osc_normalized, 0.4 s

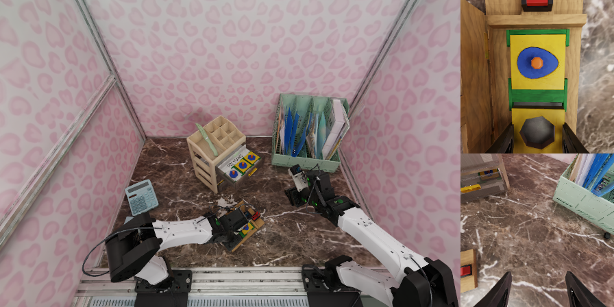R 301 -198 153, 67 24 -71, 40 -91 7, 63. L 153 53 30, 20 -24 -95, -78 -63 0, 49. Camera -117 55 887, 64 1 -77, 0 -100 -1

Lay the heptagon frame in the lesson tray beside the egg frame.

[0.000, 0.000, 0.000, 0.000, 0.000, 0.000, -0.33, 0.003, 0.000, 0.058, -0.013, -0.005, 0.000, 0.20]
